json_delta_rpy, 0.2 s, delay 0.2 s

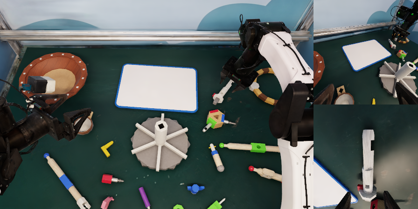R 502 -255 63, 5 20 -98, -61 -77 -18, 46. L 331 220 197, 74 -61 -29, -58 -79 19, 97. Camera 4 10 703, 54 -1 -84, -1 -100 1

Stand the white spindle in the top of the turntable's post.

{"right": {"position": {"x": -0.3, "y": 2.4, "z": -6.9}}}
